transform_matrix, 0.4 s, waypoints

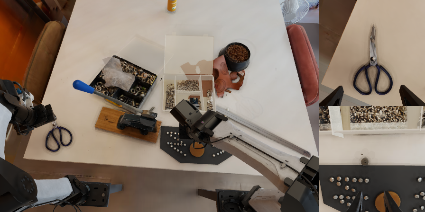R 251 -95 68, 24 -2 -97, 1 -100 2, 33. L 244 476 92, 11 8 -99, 49 -87 -1, 85. Camera 58 25 779, 38 1 -93, 5 -100 1
right matrix: 0.971 0.009 0.240 0.251 0.013 -1.000 -0.016 -0.095 0.240 0.018 -0.971 0.068; gripper: 0.033
left matrix: 0.863 0.493 0.109 0.244 0.487 -0.870 0.078 0.476 0.133 -0.015 -0.991 0.092; gripper: 0.085

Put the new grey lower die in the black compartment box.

right matrix: 0.968 0.011 0.252 0.245 0.010 -1.000 0.007 -0.081 0.252 -0.004 -0.968 0.066
